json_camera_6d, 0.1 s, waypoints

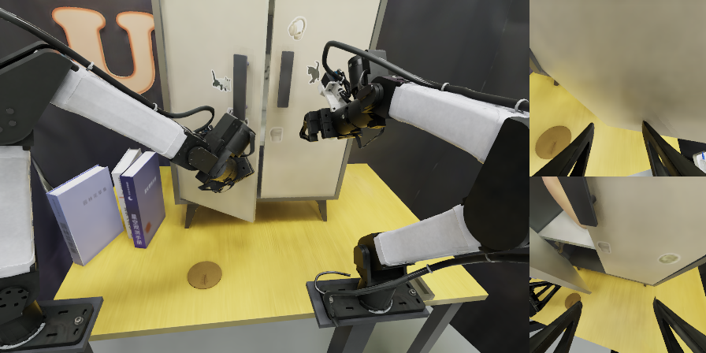R 135 -108 694, -36 10 93, 92 -14 37, 91. L -78 -7 733, 12 8 99, 88 -46 -7, 61. Camera 683, 7 -85 -52
{"right": {"position": [0.135, -0.108, 0.694], "rotation": [-0.170, -0.985, 0.042, 0.918, -0.143, 0.370], "gripper": 0.091}, "left": {"position": [-0.078, -0.007, 0.733], "rotation": [-0.453, -0.882, 0.125, 0.883, -0.464, -0.068], "gripper": 0.061}}

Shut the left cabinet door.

{"right": {"position": [0.135, -0.108, 0.694], "rotation": [-0.172, -0.984, 0.042, 0.918, -0.144, 0.369], "gripper": 0.092}, "left": {"position": [-0.067, -0.033, 0.759], "rotation": [-0.483, -0.876, 0.014, 0.875, -0.483, -0.023], "gripper": 0.061}}
